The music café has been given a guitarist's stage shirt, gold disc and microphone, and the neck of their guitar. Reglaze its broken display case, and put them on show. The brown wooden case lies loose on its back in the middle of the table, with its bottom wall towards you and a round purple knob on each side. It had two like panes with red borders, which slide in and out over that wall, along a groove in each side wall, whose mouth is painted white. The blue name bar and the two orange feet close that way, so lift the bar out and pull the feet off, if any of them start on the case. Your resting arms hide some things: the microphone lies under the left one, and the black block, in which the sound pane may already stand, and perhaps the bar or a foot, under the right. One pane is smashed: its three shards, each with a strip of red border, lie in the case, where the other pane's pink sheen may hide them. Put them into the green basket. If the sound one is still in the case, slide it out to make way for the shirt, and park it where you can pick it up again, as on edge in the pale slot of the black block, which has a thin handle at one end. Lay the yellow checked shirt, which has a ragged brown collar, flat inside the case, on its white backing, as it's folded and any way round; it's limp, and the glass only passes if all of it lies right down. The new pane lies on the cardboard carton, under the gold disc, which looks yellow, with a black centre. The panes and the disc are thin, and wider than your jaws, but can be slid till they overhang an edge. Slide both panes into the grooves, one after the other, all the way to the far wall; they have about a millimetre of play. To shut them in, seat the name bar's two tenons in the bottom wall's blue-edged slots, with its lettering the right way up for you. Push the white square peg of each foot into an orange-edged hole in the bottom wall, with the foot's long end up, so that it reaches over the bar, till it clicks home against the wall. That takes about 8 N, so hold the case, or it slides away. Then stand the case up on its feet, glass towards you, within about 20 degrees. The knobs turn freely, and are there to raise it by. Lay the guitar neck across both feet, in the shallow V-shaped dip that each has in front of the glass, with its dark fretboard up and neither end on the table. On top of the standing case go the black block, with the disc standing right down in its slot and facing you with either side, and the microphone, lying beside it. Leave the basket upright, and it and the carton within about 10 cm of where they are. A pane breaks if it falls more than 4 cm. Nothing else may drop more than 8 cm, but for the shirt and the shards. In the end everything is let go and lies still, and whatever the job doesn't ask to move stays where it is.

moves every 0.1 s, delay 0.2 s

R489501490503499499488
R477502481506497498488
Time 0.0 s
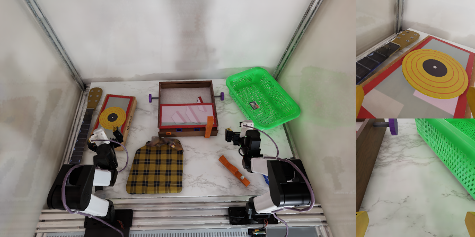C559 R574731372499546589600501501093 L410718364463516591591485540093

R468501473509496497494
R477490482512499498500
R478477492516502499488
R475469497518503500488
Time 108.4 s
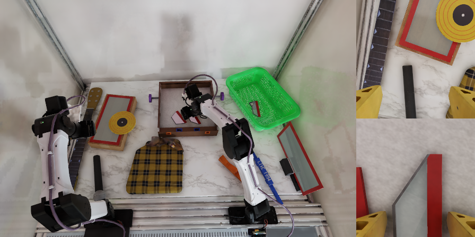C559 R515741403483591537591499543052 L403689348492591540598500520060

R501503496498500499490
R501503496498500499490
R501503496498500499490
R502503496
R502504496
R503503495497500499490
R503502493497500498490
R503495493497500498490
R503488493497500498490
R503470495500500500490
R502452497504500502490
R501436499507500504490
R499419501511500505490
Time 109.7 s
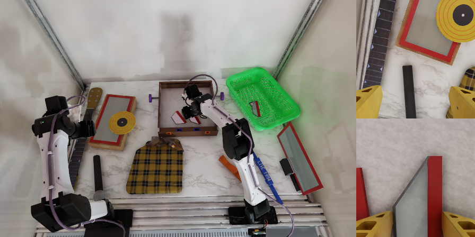C559 R515741402484592536590499543046 L403689348492591540598500520060

R497423505512500506490
R496431508512500506490
R496443509511500505490
R496453508509500504490
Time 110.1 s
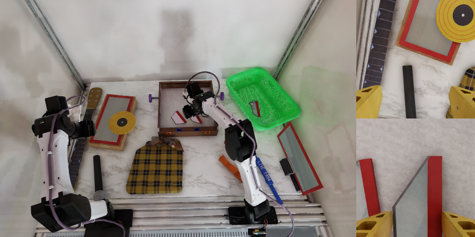C559 R516733400483591537590499543046 L403689348492591540598500520060

R496455507509500504490
R496454509509500504490
R496457509509500504490
R497465507508500504490
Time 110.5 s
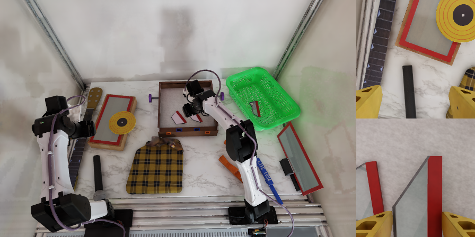C559 R516730401483591538590499543046 L403689348492591540598500520060

R499481503504500502490
R500498501
R499509501
R500512500
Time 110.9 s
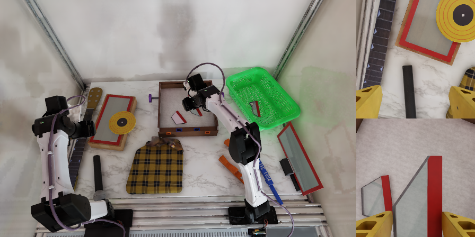C559 R515718402479587545591499542046 L403689348492591540598500520060

R500512500
R500512500
R499511500
R500511500
R500511500
R500510500
R500506500
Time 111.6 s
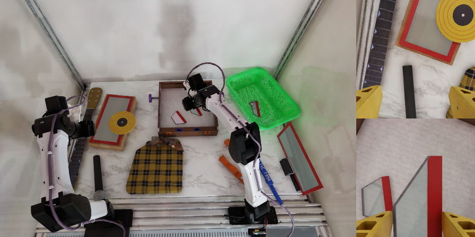C559 R515719402480587545591499543046 L403689348492591540598500520060

R500502500
hold
hold
hold
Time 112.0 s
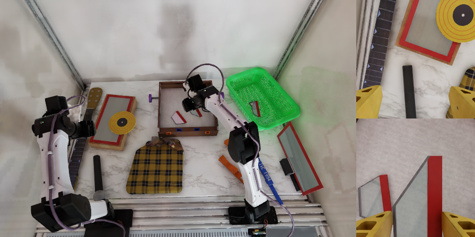C559 R515721402480588544591499543046 L403689348492591540598500520060

R514497502500503500490
R529495505499507500490
R542494507499510499490
R539494505499509499490
R540490504500509500490
R538486503500508501490
R542481504501509501490
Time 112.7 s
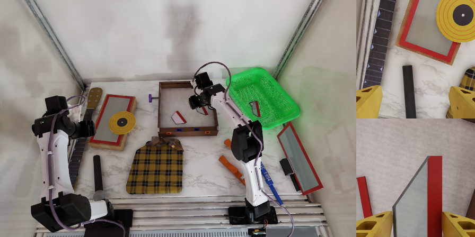C559 R527722407484588544594499535046 L403689348492591540598500520060

R532478502502507501490
R534474503504506502490
R535470503506506502490
R540466505507506502490
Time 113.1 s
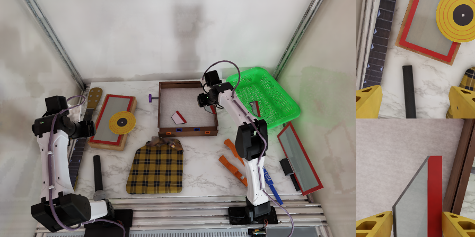C559 R536723409488589544596499528046 L403689348492591540598500520060

R532467504507504502490
R533467505507504502490
R533468505508503502490
R538466506509504502490
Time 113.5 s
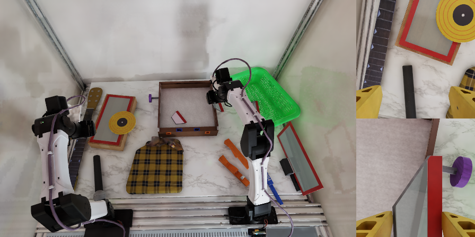C559 R548720411491588546598499521046 L403689348492591540598500520060

R530466504509503502490
R533466504510503502490
R533467505510502502490
R538468507511502502490
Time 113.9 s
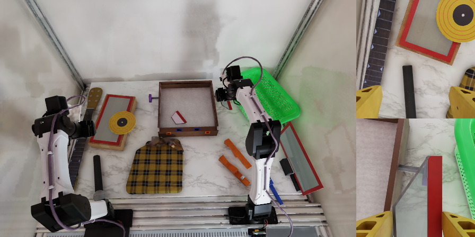C559 R559718413493588548599499516046 L403689348492591540598500520060

R530469507510502501490
R532468507511502501490
R532467506512501501490
R538466507513502500490
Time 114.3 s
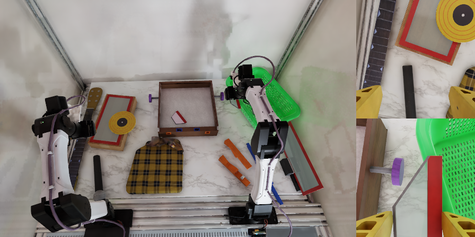C559 R571717414495587549599499512046 L403689348492591540598500520060

R530466506513501500490
R533468505513502500490
R534470505513501499490
R538471505513501499490
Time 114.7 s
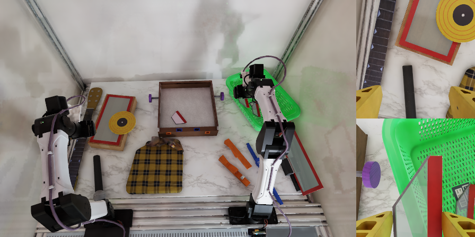C559 R584715416497585553600498508046 L403689348492591540598500520060

R531471505512501499490
R533473504512501499490
R533476503512500498490
R538479503512500498490
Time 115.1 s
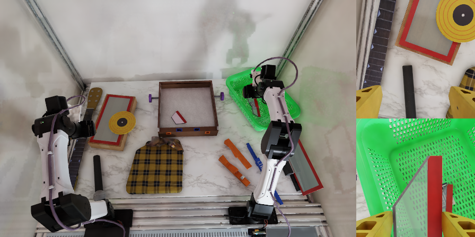C559 R594715416499583556600498505046 L403689348492591540598500520060

R531478503512500498490
R531484504512501498490
R529493505512500497490
R524493505512500497490
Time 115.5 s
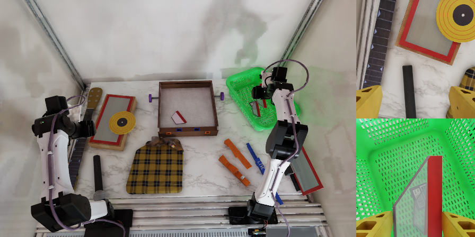C559 R606716416501581558600497502046 L403689348492591540598500520060

R517502505510500498490
R511507505509500498490
R505511505508499499490
R502512504507499499490
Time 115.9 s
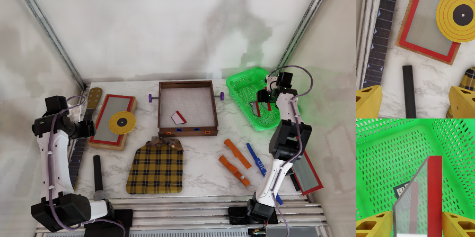C559 R613722415503580560600496501046 L403689348492591540598500520060

R502509505507499499490
R502508505506500499490
R502506504506500500490
R502506504505500500490
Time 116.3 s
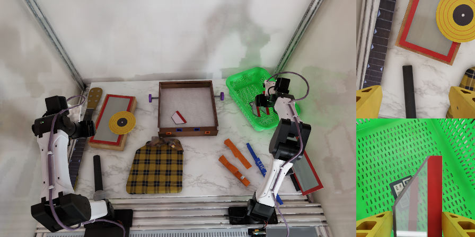C559 R613729414503580560600495501046 L403689348492591540598500520060

R502507503504500500490
R502507503504500500490
R501509503503500500490
R501511501
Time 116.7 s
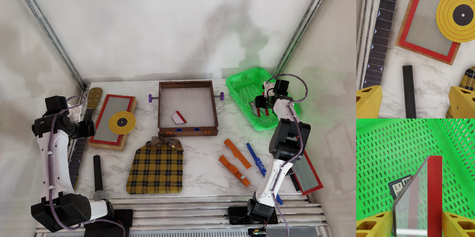C559 R613731414504579561600495501046 L403689348492591540598500520060

R501511501
R501510501
R501507502
R502504503
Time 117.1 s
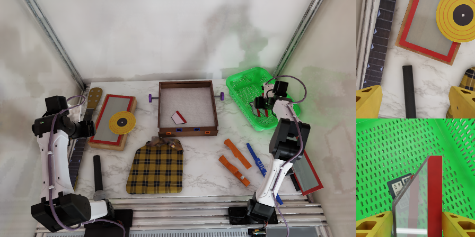C559 R613733413503580561600495501046 L403689348492591540598500520060

R502504503
R502504503
R501503502
R501502502
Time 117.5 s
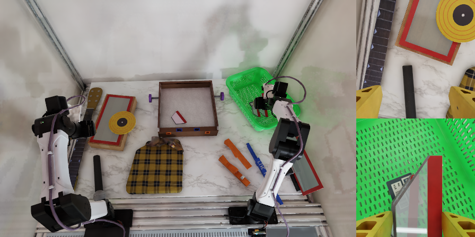C559 R613734413504579561600495501046 L403689348492591540598500520060

hold
hold
hold
hold
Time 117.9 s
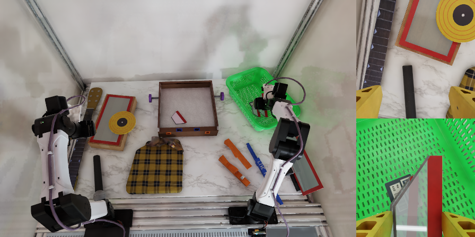C559 R613734414504578563600495501046 L403689348492591540598500520060

hold
hold
R500501499499500501522
R500501499499500501522
R500501499499500501516
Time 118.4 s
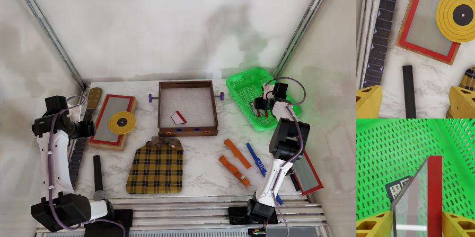C559 R613734414503578563600495501049 L403689348492591540598500520060

hold
hold
hold
R499501496498500501500
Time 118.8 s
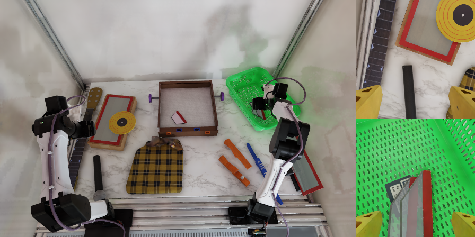C559 R613734414503578563600495501067 L403689348492591540598500520060

R498503493496500501500
R497490490494500502500
R496476488493500502500
R497455491495500501500
R499438495
R491436496499499499500
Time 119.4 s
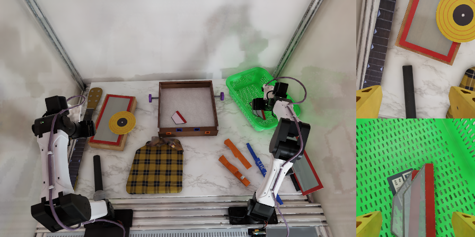C559 R612734412501581559600497501067 L403689348492591540598500520060

R483438496499498498500
R468454494498496497500
R457466493497495497500
R452473493497494496500
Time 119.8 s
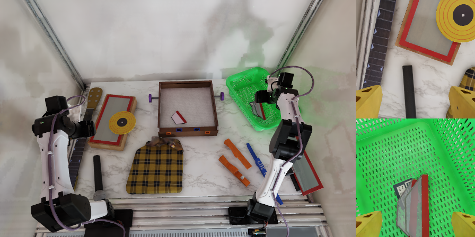C559 R612721414501581558600498502067 L403689348492591540598500520060

R452474492498495496500
R457472492499496495500
R459472491500497495500
R472471491501499495500
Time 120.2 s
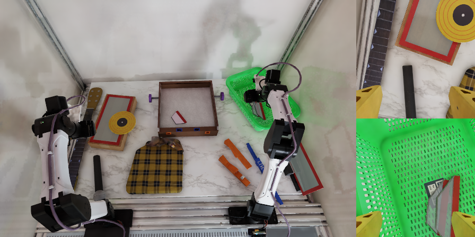C559 R596721414495585553599498512067 L403689348492591540598500520060

R471473489500499496500
R469475487500499496500
R462477485499498496500
R469477486500498496500
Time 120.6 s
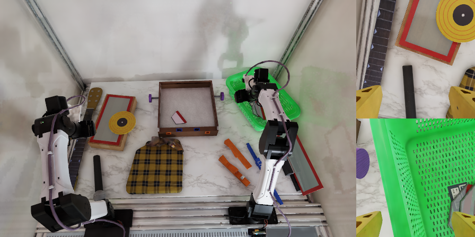C559 R584721414494586551598497517067 L403689348492591540598500520060

R468478484499498497505
R469481483499499497505
R463483481499499497500
R473482483499500496500
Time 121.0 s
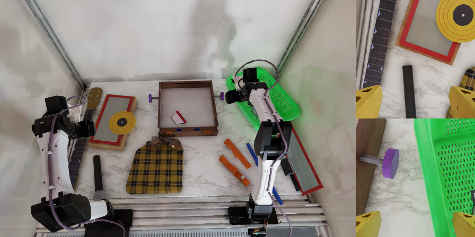C559 R572720412491587549597497523071 L403689348492591540598500520060

R468481483500499497500
R469480484500499497500
R464481483500498497500
R473481484501499497500
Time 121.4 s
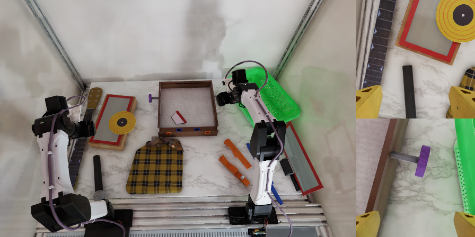C559 R560722410489588546596498527071 L403689348492591540598500520060

R470482484501499498500
R470483484501499498500
R465483484501499498500
R473484485
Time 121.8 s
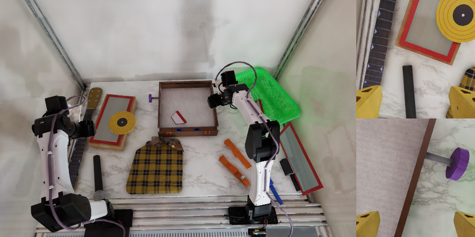C559 R550722408487589545595499531071 L403689348492591540598500520060

R471486486501498498500
R471488487501499498500
R465490486501498498500
R472490489
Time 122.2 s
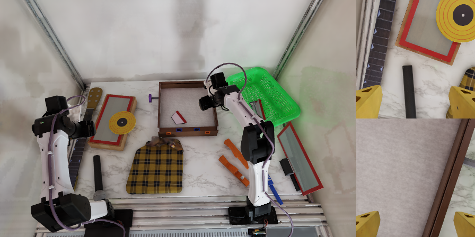C559 R538722405484589543593500536071 L403689348492591540598500520060

R469493489501498498500
R469496492501498498500
R464499492501497498500
R471499494501497498500
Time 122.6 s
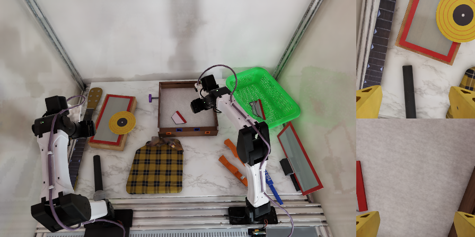C559 R528722401481589542592501540071 L403689348492591540598500520060

R469503493500497498500
R468503494501496498500
R465503494501496498500
R470502493501496498500
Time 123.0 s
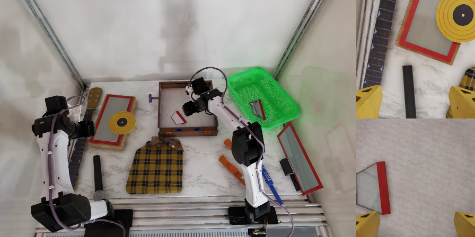C559 R516724399478589540589502545071 L403689348492591540598500520060

R473501494501497498500
R479500496501498498500
R482499497502498498500
R483500496501498498500
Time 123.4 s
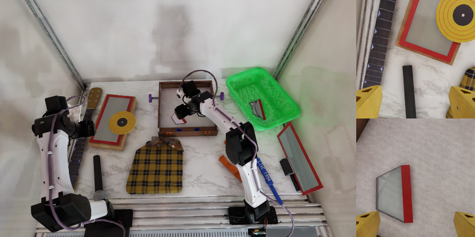C559 R506727397475589538586502551071 L403689348492591540598500520060

R485499496501498497500
R487498497502499498500
R490498496501499497500
R491498496
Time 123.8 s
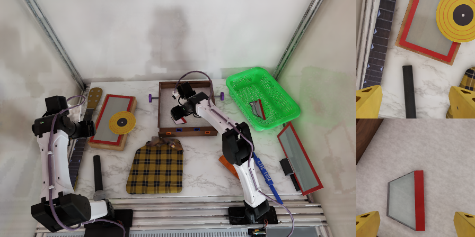C559 R502728396474589538585502553071 L403689348492591540598500520060

R490499497501499497500
R491500496501499497500
R494499496501500497500
R497497497
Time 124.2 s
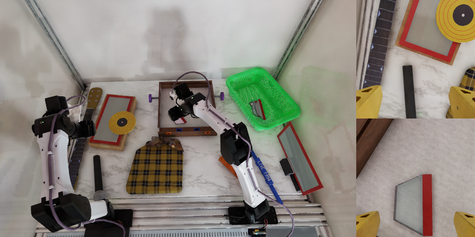C559 R499729395473589537584502555071 L403689348492591540598500520060

R498496498
R499496498
R499496498
R499497498
R499496499
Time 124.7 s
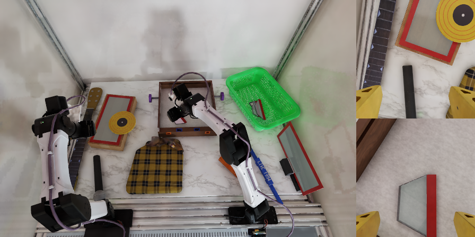C559 R498729395473589537583502555071 L403689348492591540598500520060

R500496499
R502498500
R503500500
R503501499
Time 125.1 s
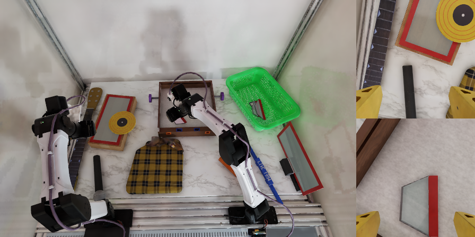C559 R497728395474589539583500555071 L403689348492591540598500520060

hold
hold
hold
R498510504
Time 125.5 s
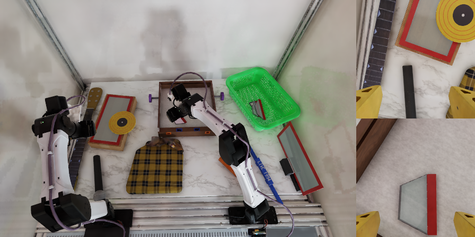C559 R498729394476589538584499555071 L403689348492591540598500520060

R497517507501500501500
R496523509
R494523511503500502500
R496522509502500502500
R497520506
R499518504
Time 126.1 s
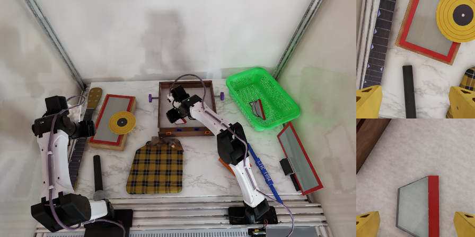C559 R497734395476589538584499555071 L403689348492591540598500520060

R499518503
R499517503501500501500
R498514503
R498514503501500501500
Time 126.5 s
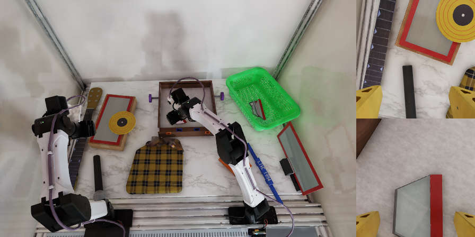C559 R497737395476590537584499555071 L403689348492591540598500520060

R499514503
R500512503
R499510503
R499509503
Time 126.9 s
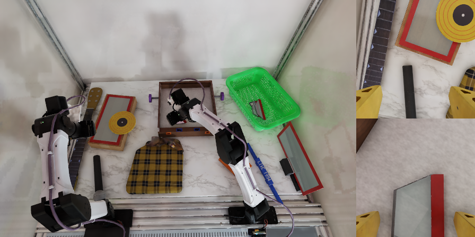C559 R497739395476590537584499555071 L403689348492591540598500520060

R499509503
R499509503
R499508503
R500506502
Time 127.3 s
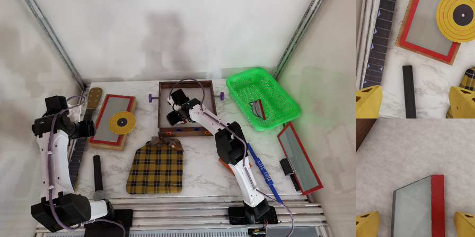C559 R497739395476589538584499555071 L403689348492591540598500520060

R499502501
hold
hold
hold
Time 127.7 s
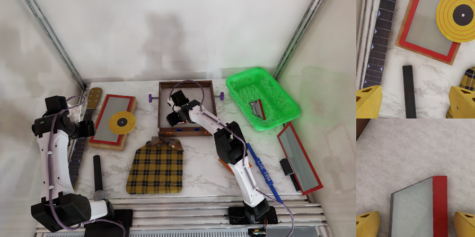C559 R497741396476589538584499555071 L403689348492591540598500520060

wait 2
R499501500
R499503501
R500504500
R500504500
R500504499499500500496
R500503499
R500503499
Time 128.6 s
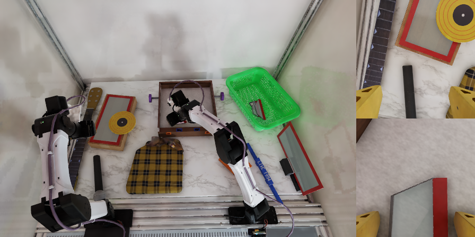C559 R497741396476589539584499555070 L403689348492591540598500520060

R500503499
R500503498
R500503499
R500503498499500500477
R500503499499500500477
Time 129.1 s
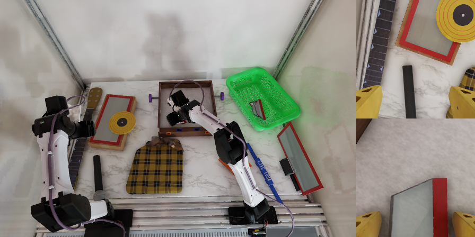C559 R497741396476589539584499555068 L403689348492591540598500520060

R501503498499500500488
R501503498499500500491
R501503498499500500491
R501503498499500500491
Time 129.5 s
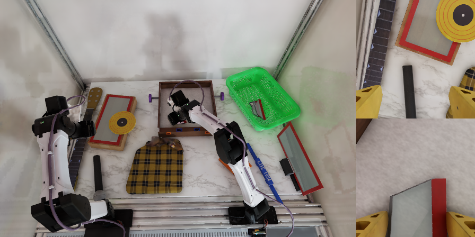C559 R497741396476589539584499554055 L403689348492591540598500520060

R501503498
R501504497
R501503496498499499490
R502503495
R503496494497500498490
R504489493497500498490
R503471494499500500490
R503453496502500501490
R501436499505500503490
R498420503508500505490
R497422505510500506490
R497428506510499506490
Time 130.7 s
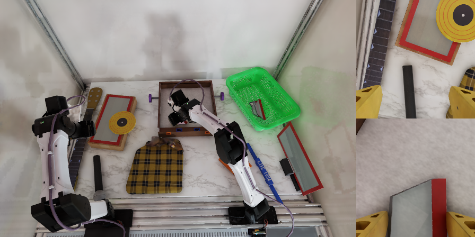C559 R498740395478591536584499554055 L403689348492591540598500520060

R499441503508499505490
R499449502507499504490
R499452501507499504490
R498452502507499504490
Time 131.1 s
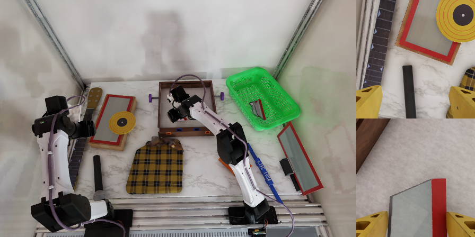C559 R497733395476589538584499554055 L403689348492591540598500520060

R498453504508499505490
R498460504507500504490
R499475502505500503490
R499493501
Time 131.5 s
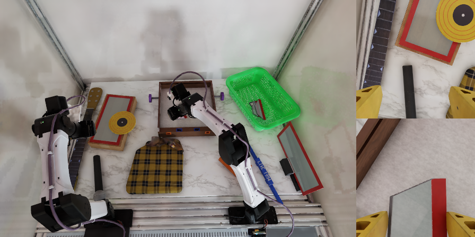C559 R497725396474588541584500554055 L403689348492591540598500520060

R500507500
R500512500
R500512500
R500511500
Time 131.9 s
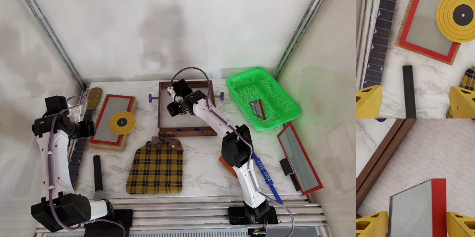C559 R497718396472585545584500554055 L403689348492591540598500520060

R500511500
R501511500
R501511500
R500511500
R500508501
R499506502
R499506502
R499505501
